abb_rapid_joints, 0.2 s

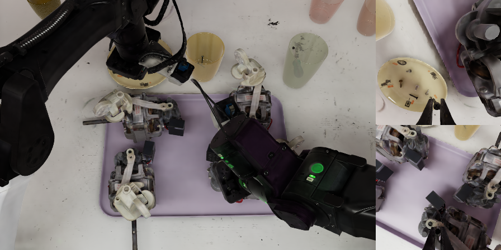R joints 53 75 46 -30 15 22, 229 -78 116, 50 24 -83, 44 -90 1, 5. L joints -26 134 122 -70 0 89, 437 92 84, 11 -4 -99, -90 42 -12, 8. Camera -2 1 728, 44 -1 -90, -1 -100 0
T_ROB_R: MoveAbsJ [53.2,74.8,46.3,-30.0,15.1,22.3], vmax, fine, tool0;
T_ROB_R: g_MoveTo 5.3;
T_ROB_L: MoveAbsJ [-26.3,133.6,121.8,-70.5,-0.2,89.4], vmax, fine, tool0;
T_ROB_L: g_MoveTo 7.6;

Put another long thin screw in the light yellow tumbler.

T_ROB_R: MoveAbsJ [53.3,73.6,48.1,-33.6,15.4,22.2], vmax, fine, tool0;
T_ROB_R: g_MoveTo 0.8;
T_ROB_L: MoveAbsJ [-24.2,121.2,111.2,-66.9,5.7,88.7], vmax, fine, tool0;
T_ROB_L: g_MoveTo 3.2;
